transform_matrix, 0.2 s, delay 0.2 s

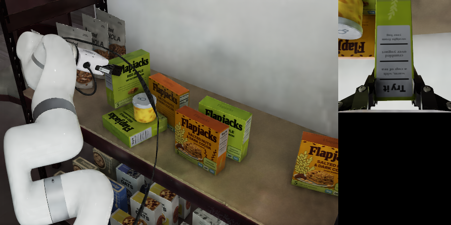R 526 449 196, 85 -18 -50, 21 98 0, 40. Camera -213 -326 744, 66 50 -56, 60 -80 0
matrix: -0.490 0.207 0.846 0.526 0.103 0.978 -0.180 0.449 -0.865 -0.001 -0.501 0.196; gripper: 0.040

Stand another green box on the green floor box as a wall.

matrix: -0.490 0.208 0.847 0.533 0.102 0.978 -0.181 0.442 -0.866 -0.002 -0.500 0.195; gripper: 0.000
